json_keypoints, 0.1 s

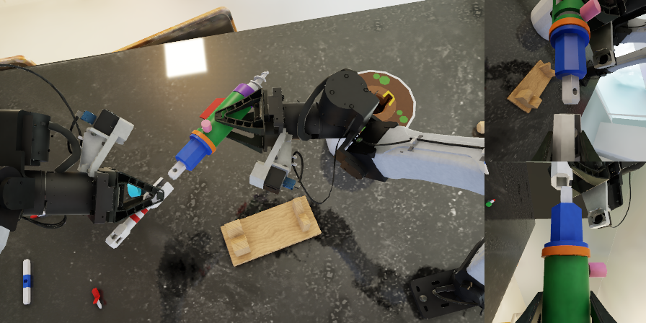R 316 11 279, 22 97 7, -1 -7 100, 40. L 228 136 285, -6 -84 -54, -52 -43 74, 24. Camera 5 8 844, 39 -2 -92, -24 -97 -8
{"right": {"points": [289.6, -105.9, 271.0, 316.3, 12.8, 249.3, 315.5, 8.9, 308.8]}, "left": {"points": [234.8, 236.8, 349.6, 216.2, 126.3, 301.4, 239.1, 145.2, 269.2]}}

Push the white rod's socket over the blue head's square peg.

{"right": {"points": [289.5, -106.0, 271.1, 316.1, 11.4, 269.2, 315.8, 10.1, 289.1]}, "left": {"points": [235.6, 235.0, 352.5, 223.9, 130.5, 293.9, 234.3, 139.4, 279.3]}}
